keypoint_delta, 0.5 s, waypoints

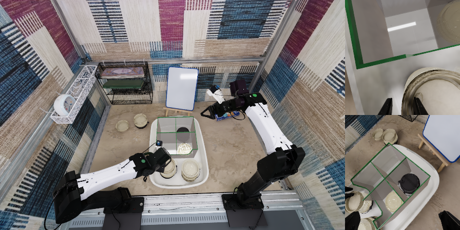R 172 580 513, -70 64 33, 63 32 71, 92. L -92 782 322, 11 86 49, 97 1 -22, 26. Camera 891, -2 77 64, 100 2 0

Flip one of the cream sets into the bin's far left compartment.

R500500500497498497503501503 L500504501476501503528501492
